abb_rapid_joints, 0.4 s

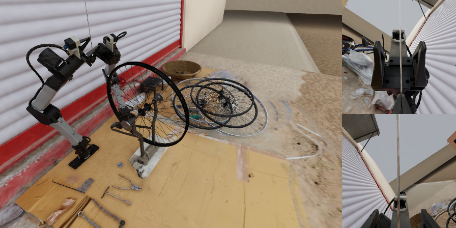R joints 28 70 112 -3 -35 63, 165 -15 706, 30 80 52, 84 3 -54, 52. L joints -27 64 107 -15 46 -57, 131 7 656, 22 -92 33, -84 0 55, 1. Camera 837 -520 887, -37 70 -61, 88 47 0
T_ROB_R: MoveAbsJ [28.3,70.2,112.3,-3.2,-34.6,63.4], vmax, fine, tool0;
T_ROB_R: g_MoveTo 52.1;
T_ROB_L: MoveAbsJ [-26.8,63.7,107.2,-14.6,46.0,-57.0], vmax, fine, tool0;
T_ROB_L: g_MoveTo 1.1;

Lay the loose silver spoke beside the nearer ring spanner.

T_ROB_R: MoveAbsJ [30.3,71.5,115.2,-7.8,-31.1,59.5], vmax, fine, tool0;
T_ROB_R: g_MoveTo 52.4;
T_ROB_L: MoveAbsJ [-27.1,63.5,107.4,-13.5,45.2,-56.5], vmax, fine, tool0;
T_ROB_L: g_MoveTo 0.0;
